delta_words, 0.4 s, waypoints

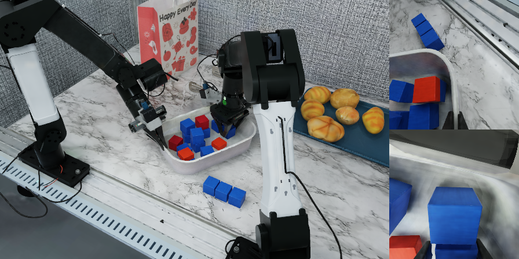R 97 630 758, -3 100 4, 76 0 65, 41. L -80 594 648, 52 63 -58, -84 26 -47, 6. Camera 658, 0 64 77, 100 0 0

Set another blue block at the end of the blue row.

R away 1 tipaway 0 close 3 L tipaway 0 close 5
